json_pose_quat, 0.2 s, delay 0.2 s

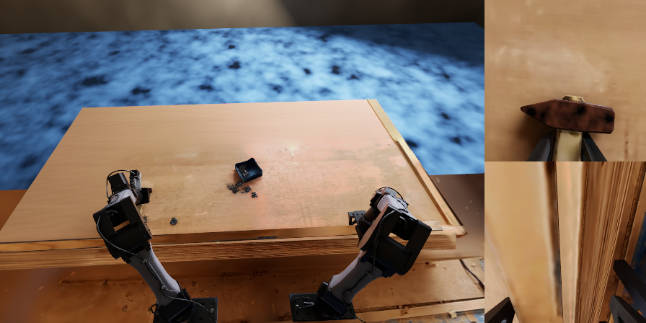R 234 -429 15, -5 3 -100, -100 0 5, 88. L 448 479 14, 55 10 -83, 14 -99 -2, 27. Camera -68 36 888, 62 -2 -78, -4 -100 -1
{"right": {"position": [0.234, -0.429, 0.015], "rotation": [0.004, 0.707, -0.707, -0.028], "gripper": 0.088}, "left": {"position": [0.448, 0.479, 0.014], "rotation": [0.031, -0.954, -0.065, -0.293], "gripper": 0.027}}

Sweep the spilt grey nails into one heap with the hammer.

{"left": {"position": [0.459, 0.400, 0.049], "rotation": [0.058, -0.931, -0.176, -0.314], "gripper": 0.025}}
